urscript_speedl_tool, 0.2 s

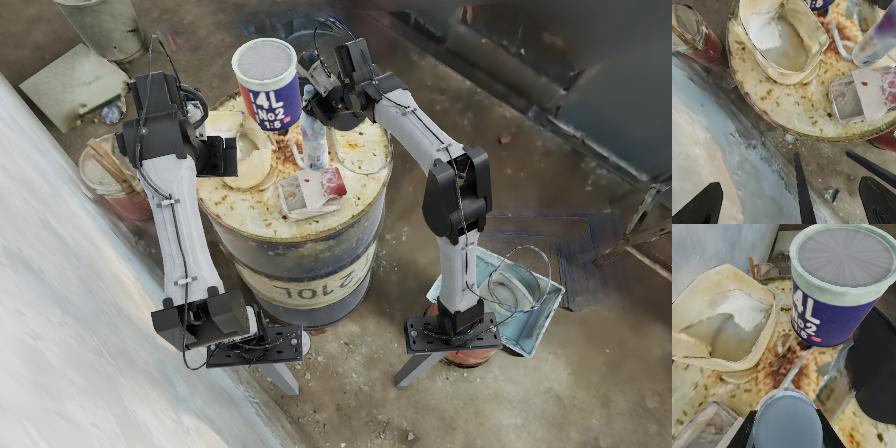R -59 707 679, -64 63 44, 58 2 81, 34. L -245 628 459, -4 88 48, 100 1 6, 92. Camera 1816, 0 89 47, 100 1 0

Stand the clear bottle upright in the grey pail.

speedl(in_tool([0.023, 0.076, -0.080, -0.08, 0.05, -0.03]), a=5) # right
rq_move(255) # right
speedl(in_tool([0.000, 0.000, 0.000, 0.00, 0.00, 0.00]), a=5) # left
rq_move(0) # left
